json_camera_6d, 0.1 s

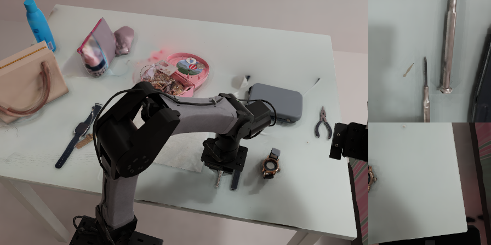R 351 64 700, 12 26 96, 95 24 -19, 92. L 97 126 908, 0 59 81, 95 25 -17, 12. Camera 843, -1 -58 -81
{"right": {"position": [0.351, 0.064, 0.700], "rotation": [0.280, -0.936, 0.213, 0.952, 0.242, -0.189], "gripper": 0.092}, "left": {"position": [0.097, 0.126, 0.908], "rotation": [0.300, -0.772, 0.560, 0.954, 0.246, -0.172], "gripper": 0.012}}

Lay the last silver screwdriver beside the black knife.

{"right": {"position": [0.351, 0.064, 0.700], "rotation": [0.280, -0.936, 0.212, 0.952, 0.242, -0.188], "gripper": 0.092}, "left": {"position": [0.069, 0.099, 0.839], "rotation": [0.300, -0.774, 0.558, 0.954, 0.241, -0.179], "gripper": 0.032}}
